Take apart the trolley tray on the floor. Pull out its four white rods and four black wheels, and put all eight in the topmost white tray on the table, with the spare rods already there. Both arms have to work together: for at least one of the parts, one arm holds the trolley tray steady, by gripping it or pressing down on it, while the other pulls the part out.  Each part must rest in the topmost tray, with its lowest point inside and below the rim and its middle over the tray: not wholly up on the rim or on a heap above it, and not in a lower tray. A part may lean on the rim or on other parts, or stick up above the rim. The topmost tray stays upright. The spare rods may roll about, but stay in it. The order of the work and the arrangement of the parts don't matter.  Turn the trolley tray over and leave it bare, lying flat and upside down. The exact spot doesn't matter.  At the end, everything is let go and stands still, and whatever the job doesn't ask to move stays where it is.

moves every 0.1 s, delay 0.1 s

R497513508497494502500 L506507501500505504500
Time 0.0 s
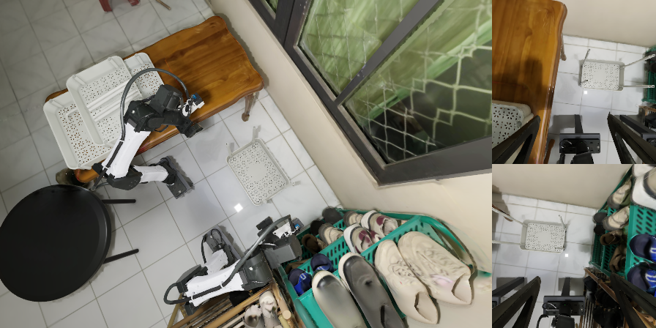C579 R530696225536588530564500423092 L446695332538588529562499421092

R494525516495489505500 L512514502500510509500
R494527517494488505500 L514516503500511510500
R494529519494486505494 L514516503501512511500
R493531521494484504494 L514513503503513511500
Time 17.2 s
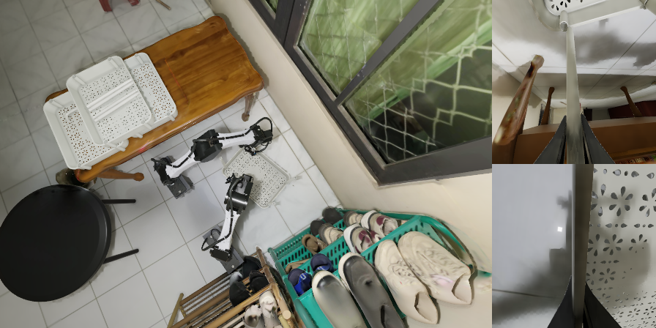C579 R490837272493599514564493577004 L489774344459579545421494439016

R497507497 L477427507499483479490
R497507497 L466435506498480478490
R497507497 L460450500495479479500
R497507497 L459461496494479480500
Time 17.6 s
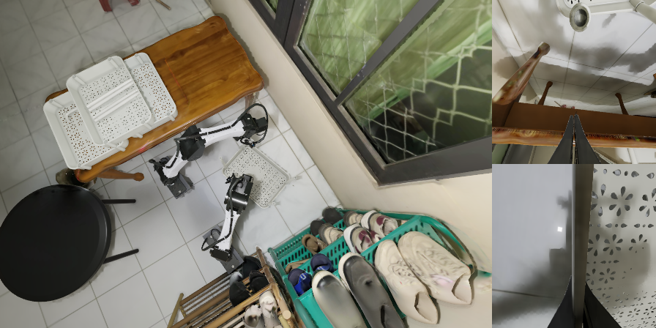C579 R490837272493599514564493577004 L481752347469586540431509428000

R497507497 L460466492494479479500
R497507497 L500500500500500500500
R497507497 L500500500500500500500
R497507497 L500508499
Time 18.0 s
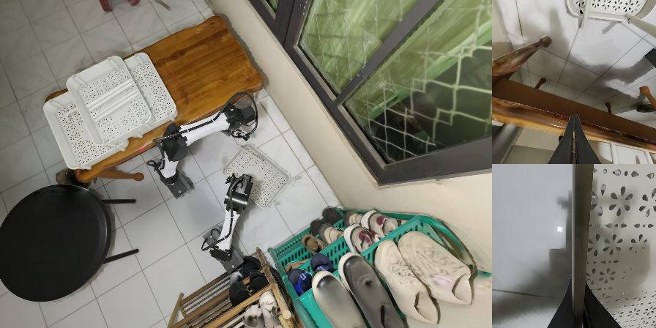C579 R490837272493599514564493577004 L477747348474589537439515422000

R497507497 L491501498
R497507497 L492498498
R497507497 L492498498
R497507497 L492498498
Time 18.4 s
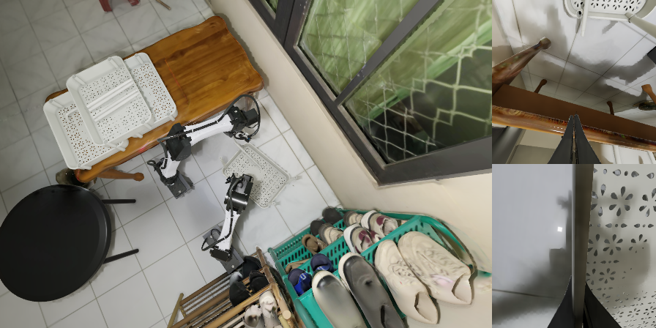C579 R490837272493599514564493577004 L477747347474589536439514422000

R497507497 L498512495495499496520
R497507497 L503526492490500493520
R497507497 L505529490488500492513
R497507497 L506533488485500491521
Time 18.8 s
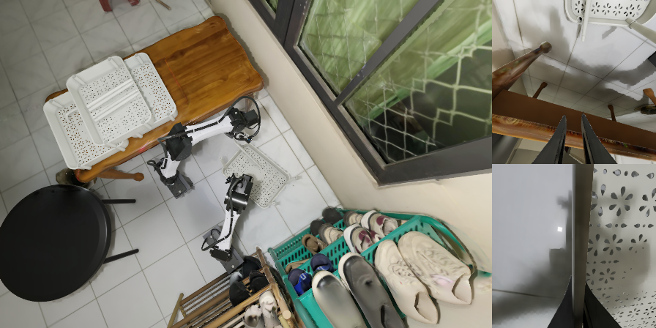C579 R490837272493599514564493577004 L479753347479592533439514422019

R497507497 L508538486483501490521
R497507497 L507538485483501491510
R497507497 L506543484482502492517
R497507497 L507547483481502491517
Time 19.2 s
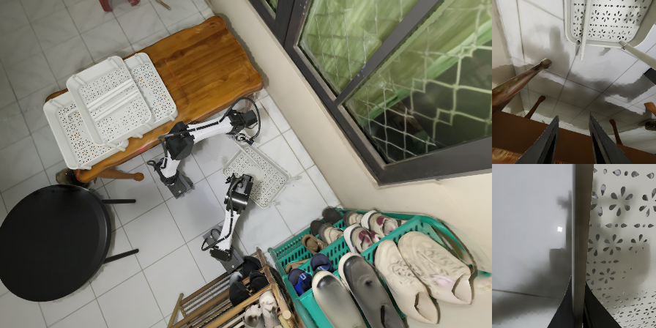C579 R490837272493599514564493577004 L484763344491597523439513422048

R497507497 L505545483482502492508
R497507497 L504546483482502492500
R497507497 L505546484483502492500
R497507497 L505548485483502492500
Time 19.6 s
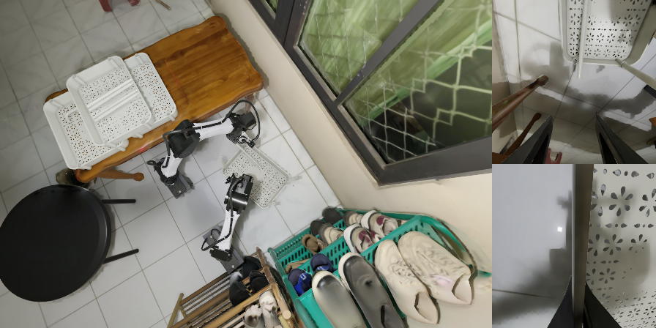C579 R490837272493599514564493577004 L488776342501599511438510422056

R497507497 L502549485483503492500
R497507497 L501549486484503492500
R497507497 L500548486485503492500
R497507497 L499548486486503493500
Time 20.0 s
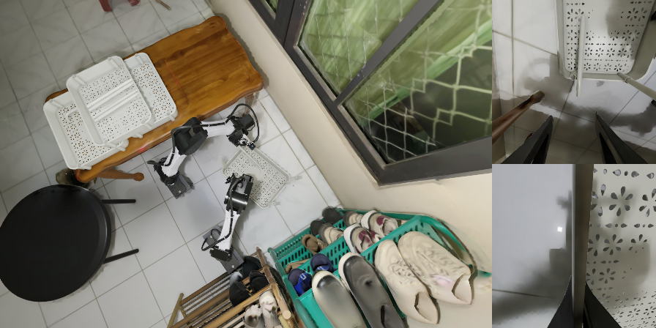C579 R490837272493599514564493577004 L491791340511599501436507423056

R497507497 L498548486487503494500
R497507497 L497547487487503494500
R497507497 L497547486489502495500
R497507497 L498547486490502496500
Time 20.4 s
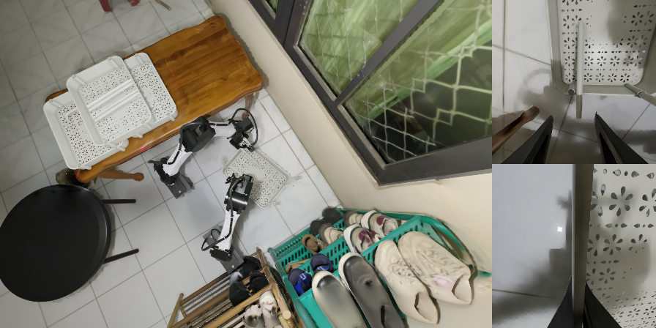C579 R490837272493599514564493577004 L493805339518598493434507425056

R497507497 L498544485491501497500
R497507497 L497530487492501498500
R497507497 L500523490494500498500
R497507497 L505520492495500497500
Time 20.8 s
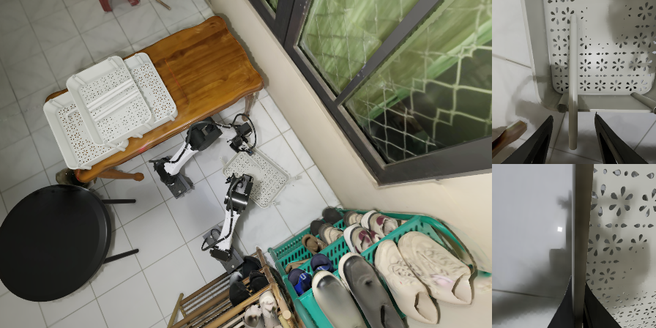C579 R490837272493599514564493577004 L492817336518598489434504425056

R497507497 L505522492495500497500
R497507497 L504520493495500498500
R497507497 L505513494496499498500
R497507497 L508509496497499497500
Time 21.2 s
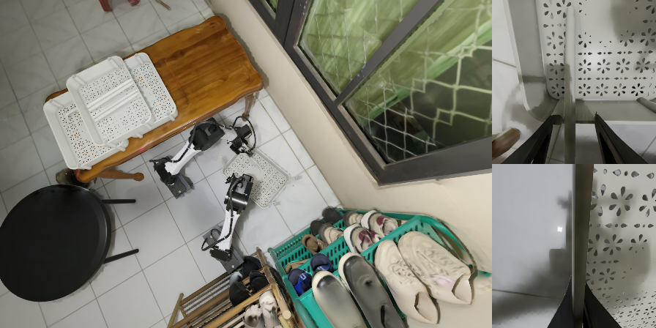C579 R490837272493599514564493577004 L491823335518597487433503425056

R497507497 L508508495497499497500
R497507497 L507510494497499497500
R497507497 L506511492496500498500
R497507497 L506511491496500498500
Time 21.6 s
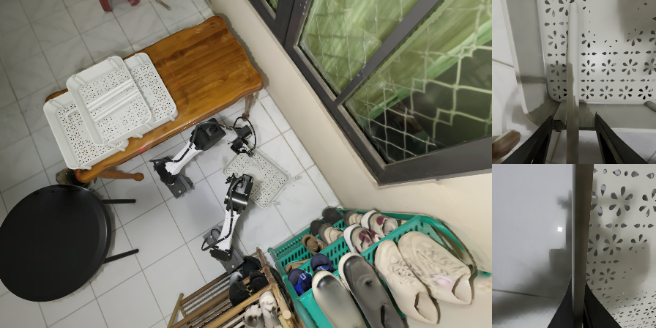C579 R490837272493599514564493577004 L493826335520597488434504425056

R497507497 L506509492496500498500
R497507497 L504507492496499499500
R497507497 L503505493496499499500
R497507497 L503504494496499499500
